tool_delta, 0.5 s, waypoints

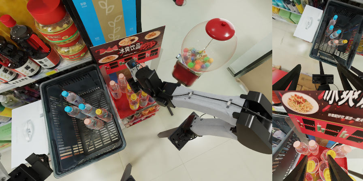R -26 564 298, -54 54 64, 77 0 64, 50. L -298 406 -81, -30 90 32, 73 0 68, 92. Camera 830, 0 93 36, 100 0 0

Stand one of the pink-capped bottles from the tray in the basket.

R477594500474500517499 L500500500
